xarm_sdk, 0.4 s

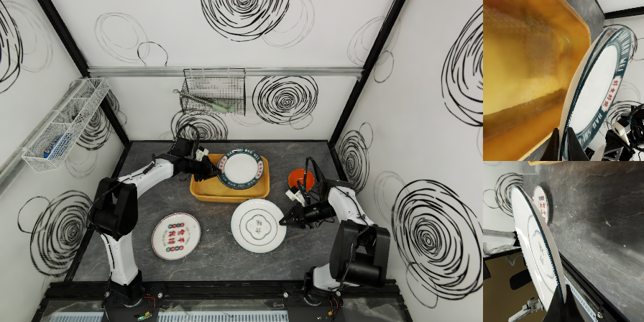R 197 -210 156, -5 83 -56, 7 -55 -83, 3. L 428 35 144, 21 -79 -58, 9 -58 81, 7. Camera -133 -57 883, 65 -1 -76, -1 -100 1
right.set_servo_cartesian([197.5, -210.0, 155.6, -123.8, -1.9, 4.4])
right.set_gripper_position(28)
left.set_servo_cartesian([427.8, 34.9, 144.1, 125.7, -2.8, 12.7])
left.set_gripper_position(63)

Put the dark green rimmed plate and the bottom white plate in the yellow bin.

right.set_servo_cartesian([190.6, -257.7, 98.6, -125.3, 0.7, 6.2])
right.set_gripper_position(0)
left.set_servo_cartesian([449.2, 22.7, 95.0, 127.7, 1.7, 13.8])
left.set_gripper_position(0)
